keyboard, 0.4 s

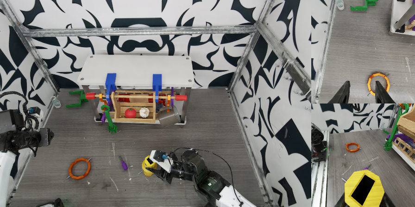R -22 693 271, -88 33 33, 33 -7 94, 40. L -449 661 376, -6 82 58, 100 0 10, 40. Camera 889, 0 77 63, 100 1 0

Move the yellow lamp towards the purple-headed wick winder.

R> d1 r18 s1 k1 l1 x40
